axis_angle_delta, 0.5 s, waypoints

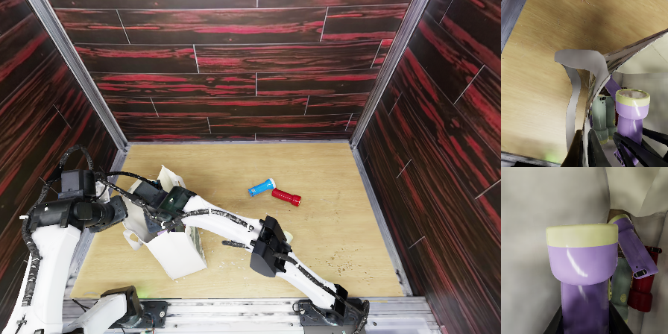R 235 230 171, 25 45 -86, 47 -83 -30, 35. L 233 324 234, 48 -3 -88, 36 -90 23, 4. Camera -119 -59 886, 63 0 -78, -1 -100 -1

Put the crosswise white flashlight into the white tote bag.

right position: 1.0 0.0 -5.3; rotation: -1.00 0.05 0.02 5.5; gripper: 0.0
left position: 0.0 0.0 0.0; rotation: -0.17 -0.98 -0.14 0.1; gripper: 0.0
